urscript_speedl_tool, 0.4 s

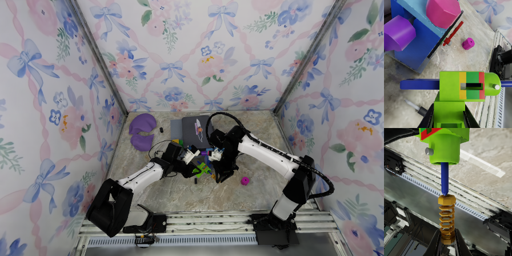R 121 702 260, -24 87 -44, 88 39 28, 17. L 27 773 338, 80 59 9, 45 -51 -73, 30. Camera 900, 0 78 62, 100 0 0

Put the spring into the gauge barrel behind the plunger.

speedl(in_tool([0.019, -0.004, 0.002, 0.00, 0.00, 0.00]), a=5) # right
rq_move(249) # right
speedl(in_tool([0.000, 0.000, 0.000, 0.00, 0.00, 0.00]), a=5) # left
rq_move(210) # left
